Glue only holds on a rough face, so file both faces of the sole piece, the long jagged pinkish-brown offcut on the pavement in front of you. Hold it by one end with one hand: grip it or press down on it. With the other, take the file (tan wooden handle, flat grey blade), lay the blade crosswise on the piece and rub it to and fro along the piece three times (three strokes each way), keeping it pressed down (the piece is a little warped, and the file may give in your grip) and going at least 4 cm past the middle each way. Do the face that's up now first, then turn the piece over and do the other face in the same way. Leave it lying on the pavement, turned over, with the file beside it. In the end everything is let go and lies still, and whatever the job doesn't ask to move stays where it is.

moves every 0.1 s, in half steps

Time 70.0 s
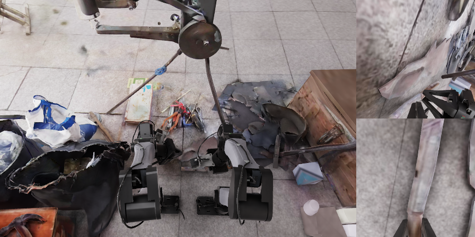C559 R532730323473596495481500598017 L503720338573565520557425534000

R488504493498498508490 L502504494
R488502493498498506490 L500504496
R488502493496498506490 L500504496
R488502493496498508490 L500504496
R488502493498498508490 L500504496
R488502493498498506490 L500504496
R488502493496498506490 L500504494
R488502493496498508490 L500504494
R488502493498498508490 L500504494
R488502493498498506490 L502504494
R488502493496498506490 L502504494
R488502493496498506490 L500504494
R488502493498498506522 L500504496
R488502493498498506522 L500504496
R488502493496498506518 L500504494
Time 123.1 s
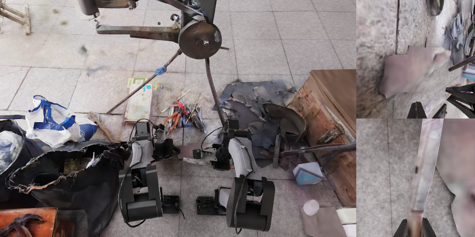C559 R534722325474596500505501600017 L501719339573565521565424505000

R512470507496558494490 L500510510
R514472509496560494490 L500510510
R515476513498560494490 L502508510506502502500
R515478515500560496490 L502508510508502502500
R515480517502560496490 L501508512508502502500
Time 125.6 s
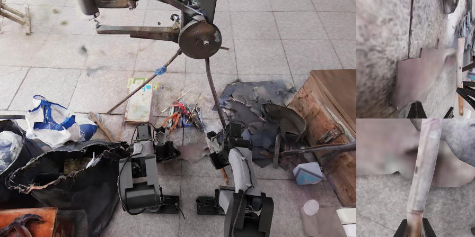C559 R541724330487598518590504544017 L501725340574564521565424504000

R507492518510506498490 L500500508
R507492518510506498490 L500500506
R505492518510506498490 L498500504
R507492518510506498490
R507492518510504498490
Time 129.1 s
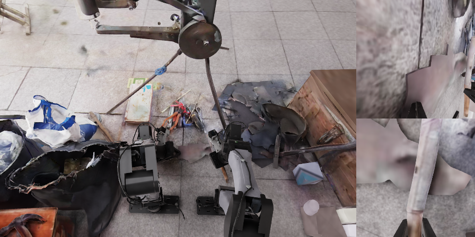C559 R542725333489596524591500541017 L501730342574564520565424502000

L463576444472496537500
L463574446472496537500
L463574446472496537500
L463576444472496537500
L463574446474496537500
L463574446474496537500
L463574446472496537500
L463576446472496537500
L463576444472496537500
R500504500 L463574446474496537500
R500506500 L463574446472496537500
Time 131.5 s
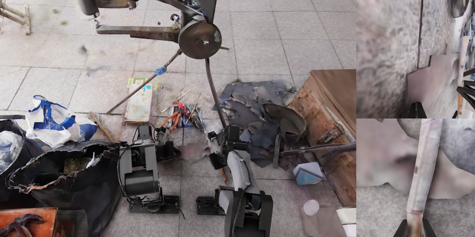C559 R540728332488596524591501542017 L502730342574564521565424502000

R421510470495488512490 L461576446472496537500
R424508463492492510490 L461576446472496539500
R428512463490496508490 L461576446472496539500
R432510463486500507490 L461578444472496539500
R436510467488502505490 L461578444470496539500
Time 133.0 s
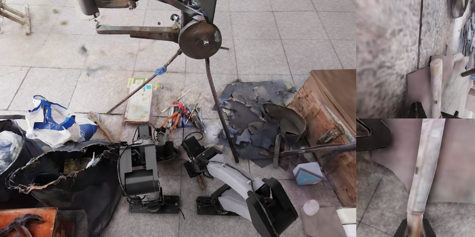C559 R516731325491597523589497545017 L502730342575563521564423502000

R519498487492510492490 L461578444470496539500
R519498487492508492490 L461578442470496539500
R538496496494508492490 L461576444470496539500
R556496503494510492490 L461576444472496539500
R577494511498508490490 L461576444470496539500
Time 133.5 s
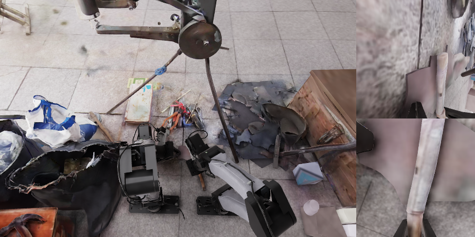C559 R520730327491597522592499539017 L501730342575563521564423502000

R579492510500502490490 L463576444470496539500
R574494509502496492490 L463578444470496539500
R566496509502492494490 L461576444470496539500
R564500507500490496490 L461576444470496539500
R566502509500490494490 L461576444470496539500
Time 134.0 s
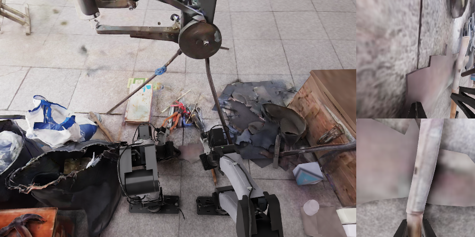C559 R534729332493596526595498532017 L502730342575563521564423502000

R566502509500490492490 L461578444470496539500
R561502513500490494490 L461578442470494539500
R551502516500490494490 L461576444470494539500
R553498520502492492490 L461578444470494539500
R549494522503494488490 L461578444470494539500
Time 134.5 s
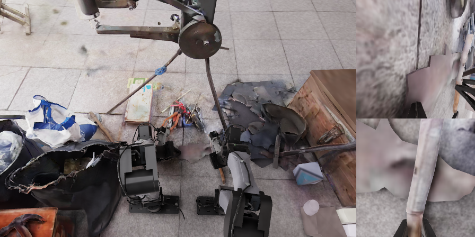C559 R542729333487596526593503535017 L502730342575563521564423502000

R553492522503498482490 L461578442470494539500
R549488520503500480490 L461578442470494539500
R547488518503504478490 L461578444470494539500
R518492501498496490490 L461576444470494539500
R489498484492488500490 L461578444470494539500
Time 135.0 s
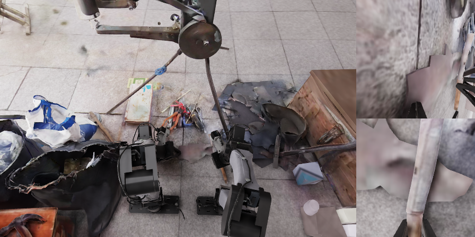C559 R543729334485595526592504538017 L502730342575563521564423501000

R483500481490486504490 L461578444470494539500
R463500474490486504490 L461578444470494539500
R445500468490486502490 L461578444470494539500
R426500463490486504490 L461578442470494539500
R422502456490492506490 L461578442470494539500
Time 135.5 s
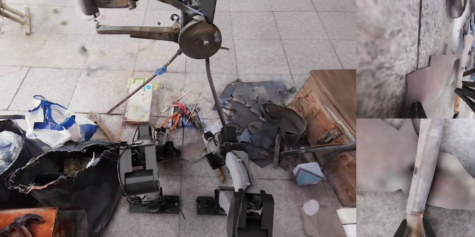C559 R536729333485596525589502546017 L502730342575563521564423501000

R424508457488498507490 L461578442468494540500
R430510461488500505490 L461578442468494540500
R434512467488504501490 L461578442468494540500
R439510473490506498490 L461578442468494540500
R443508479492508498490 L461578442468494540500
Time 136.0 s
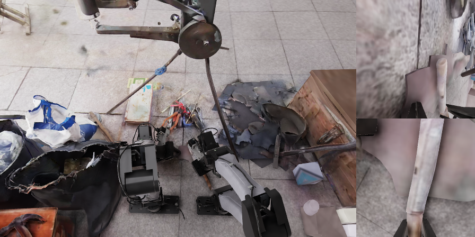C559 R521731326482597518585506552017 L502730342575563521564423501000

R445508488496510500490 L461576442468494540500
R460502492496508502490 L461578442468494540500
R452498492498502508490 L461578442468494540500
R447494488496498510490 L461578442468494540500
R449490488497496512490 L461578442468494540500
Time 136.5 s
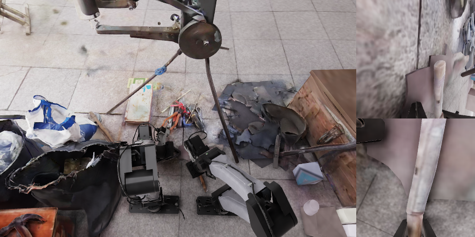C559 R518731325490597521588499547017 L502730342575563521564423501000

R447488486495494514490 L461578442468494540500
R447486486493492516490 L461578442468494540500
R451488484491490516490 L461578442468494540500
R457486486491492516490 L461578442468494540500
R463486488491492514490 L461578442468494540500
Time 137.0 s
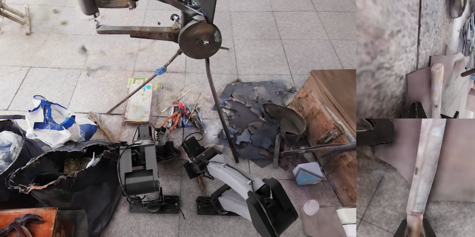C559 R516731324490597521589499546017 L502730342575563521564423501000

R471488487492494510490 L461578442468494540500
R480490491492496506490 L461578442468494540500
R490494494494500502490 L461578442468494540500
R500498500498504498490 L461576442468494540500
L461578442468494540500
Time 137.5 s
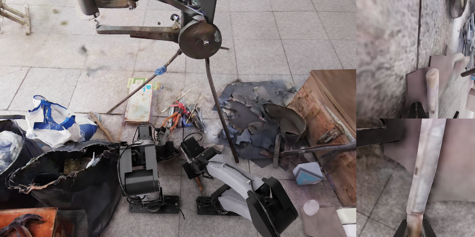C559 R515731323488597519589502546017 L502730342575563521564423501000

L461578442468494540500
L461578442468494540500
R498498498 L461576442468494540500
R498498500 L461576442468494540500
R500500500500500500490 L461578442468494540500
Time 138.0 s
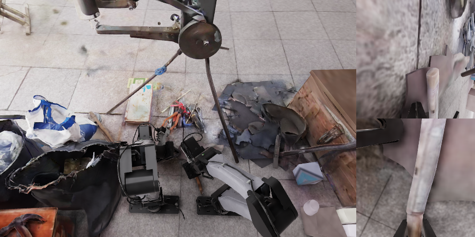C559 R514731323488597519589502545017 L502730342575563521564423501000

L461578442468494540500
L461578442468494540500
L461576442468494540500
L461576442468494540500
L461578442468494540500
L461578442468494540500
L461578442468494540500
L461576442468494540500
L461576442468494540500
L461578442468494540500
L461578442468494540500
R520506501500506492490 L461576442468494540500
R540512502501510484490 L461578442468494540500
R556510509501510484490 L461576442468494540500
R573508517501512486490 L461578442468494540500
R591504524505512484490 L461578442468494540500
R599500524507510482490 L461578442468494540500
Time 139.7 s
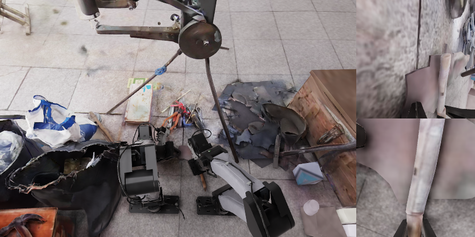C559 R522731327489597521593502538017 L502730343575563521564423501000

R587500518507502486490 L461578442468494540500
R579500516506496490490 L461576442468494540500
R575506517504494492490 L459578442468494540500
R579508514504496490490 L459578442468494540500
R575508517504496490490 L457584438466494544500
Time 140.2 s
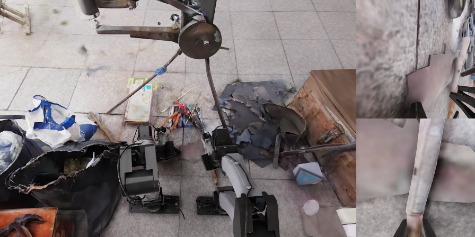C559 R535730332489596525594502533017 L502730343575563521564423500000

R575502519503494486490 L461578440466494542500
R573500519503494484490 L459578440468494540500
R567496523503494484490 L459578442468494540500
R563494521503496482490 L459578442468494540500
R559492521503500482490 L459578440466494540500
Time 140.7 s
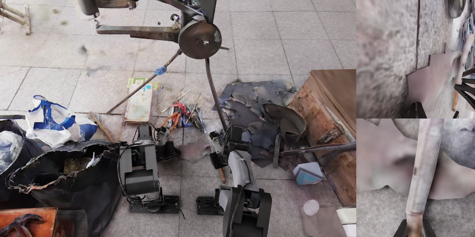C559 R542729334485595525593505537017 L502730343575563521564423500000

R553492518505502480490 L459578442468494540500
R551492514503506478490 L459578442468494540500
R518498497498498490490 L459578442468494540500
R487504483492490502490 L459578442468494540500
R481504479492488504490 L459578442468494540500
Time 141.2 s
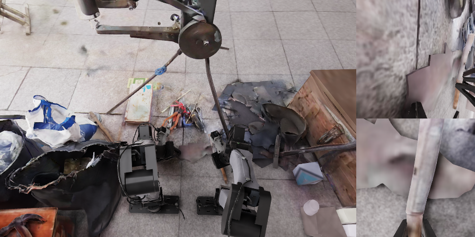C559 R543729334485596525592504539017 L502730343575563521564423500000

R463504474492488504490 L459576442468494540500
R447504468492488502490 L459576442468494540500
R428504461490488504490 L459576442468494540500
R426506455490494506490 L461578440468494540500
R432510453488500505490 L461578442468494540500
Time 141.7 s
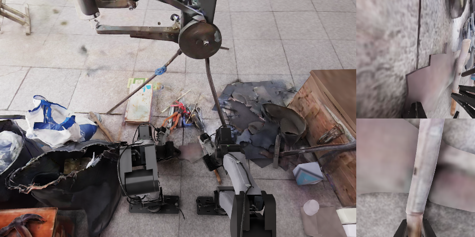C559 R532729331483596523587503549017 L502730343575563521564423501000

R436510461488504503490 L461578442468494540500
R440510467490506500490 L461576442468494540500
R443510475492510500490 L461576442468494540500
R445512476492510500490 L461576442468494540500
R447512484496512500490 L461576442468494540500
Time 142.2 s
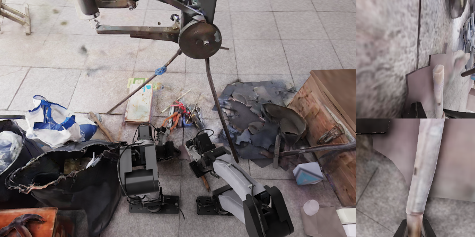C559 R520731324483597517585505553017 L502730343575563521564423500000

R454508492498512500490 L461576442468494540500
R446500490498506506490 L461578440468494540500
R441494489497502514490 L459578442468494540500
R437490487495498520490 L459578442468494540500
R445490488493498522490 L459578440466494540500
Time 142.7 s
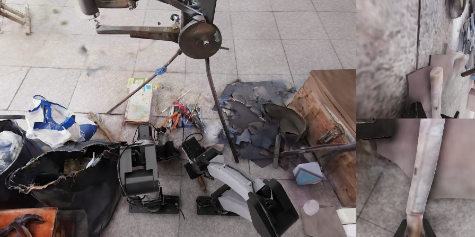C559 R516731323491597521587498549017 L502730343575563521564423500000

R454488490493496520490 L461576442468494540500
R498492496496508504490 L461576440468494540500
R536498504499520486490 L461576440466494540500
R540502508501520484490 L461576440468494540500
R553504516501516486490 L461576440468494540500
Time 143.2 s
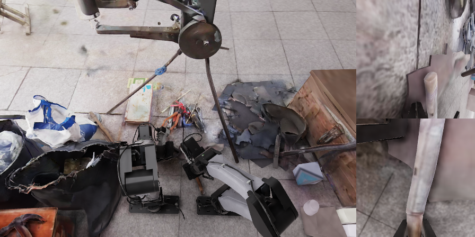C559 R514731323488597519588502547017 L502730343575563521564423500000

R571502523503518486490 L461576440468494540500
R591496530505516486490 L461576440468494540500
R601496529509514482490 L461578440466494540500
R589498522507502486490 L459582438464494542500
R575500517508494490490 L461578440466494540500
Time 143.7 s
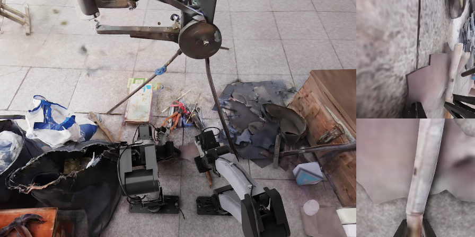C559 R528730330492597524594500535017 L502730343575563522564423500000

R571504515504492494490 L461576440466494540500
R575506515504496492490 L459578440466494540500
R579506516503498488490 L459578440466494540500
R571506517501496488490 L459578440466494540500
R551506514501494488490 L459578440468494540500
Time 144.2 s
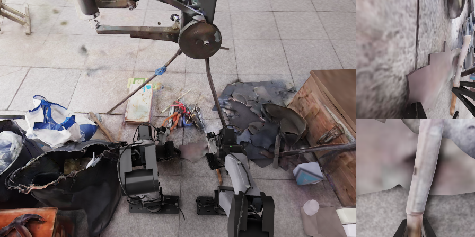C559 R539730333489596526594502533017 L502730343575562521564423500000

R549498516503494488490 L459584438464494544500
R555492518505496486490 L461580440466494542500
R555492518503498484490 L459578440466494542500
R551490518503500484490 L459578440466494542500
R543492516503498484490 L459584436464494544500
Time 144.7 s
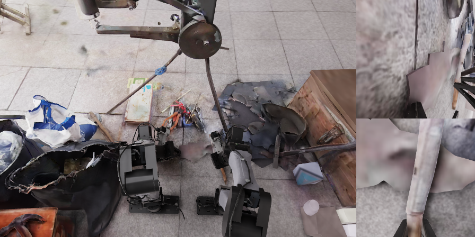C559 R543730334488596526593502537017 L502730343575562521564423500000

R539490514503502486490 L459580440466494542500
R537492512501504486490 L459578440466492542500
R526492509499502488490 L459578440466492542500
R518494505500500492490 L459578440466492540500
R512494501498500494490 L459578440466492540500
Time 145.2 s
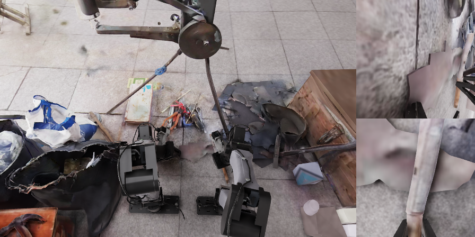C559 R545730334488596526592501538017 L502730343575562521564423500000

R508496498498498496490 L459578440466492540500
R502498496496498498490 L459578440466492540500
R502500496496496500490 L459578440466492540500
R502500496 L459578440466492540500
R502500496 L459578440466492540500
R502500496 L459578440466492540500
R502500496 L459578440466492540500
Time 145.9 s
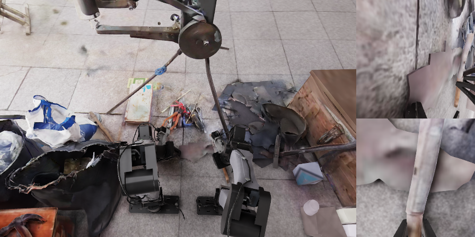C559 R545730334488596526592501539017 L502730343575562521564423500000

R500500500500500500490 L459578440466492540500
L459578440466492540500
L459578440466492540500
L459578440466492540500
L459578440466492540500
L459578440466492540500
L459578440466492540500
L459578440466492540500
L459578440466492540500
L459578440466492540500
L459578440466492540500
L459578440466492540500
R500486498 L470562449472490535500
R500472498 L482546457475488529500
R500472500 L492530464483484523500
R500476502 L503516474486482511500
